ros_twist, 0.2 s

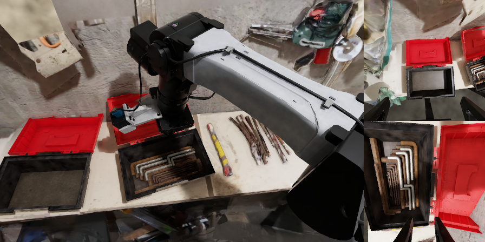R 342 15 136, 8 15 -99, 95 30 12, 30. L 277 347 300, 47 -2 -88, -2 -100 2, 95. Camera 60 -13 555, 58 -1 -81, -2 -100 1

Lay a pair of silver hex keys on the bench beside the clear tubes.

right_twist: {linear: {x: -0.020, y: -0.013, z: -0.028}, angular: {x: -0.07, y: 0.08, z: -0.03}}
right_gripper: {position: 0.029}
left_twist: {linear: {x: 0.000, y: 0.000, z: 0.000}, angular: {x: 0.00, y: 0.00, z: 0.00}}
left_gripper: {position: 0.095}
